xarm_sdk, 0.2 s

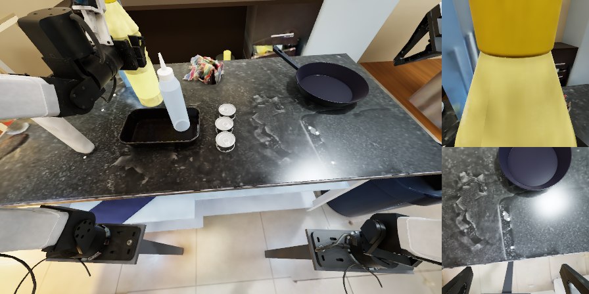R 279 -356 305, 47 1 -88, 0 -100 -1, 95. L 443 266 265, 100 -4 -6, -4 -100 -1, 80. Camera -21 2 459, 56 3 -83, 3 -100 -1
right.set_servo_cartesian([278.6, -356.4, 305.0, -179.4, -27.8, -0.1])
right.set_gripper_position(850)
left.set_servo_cartesian([443.1, 266.0, 264.7, -172.7, -86.3, -9.4])
left.set_gripper_position(720)

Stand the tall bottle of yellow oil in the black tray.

right.set_servo_cartesian([278.6, -356.3, 305.1, -179.4, -27.8, -0.1])
left.set_servo_cartesian([411.9, 266.0, 270.6, -172.7, -86.4, -6.5])
left.set_gripper_position(351)
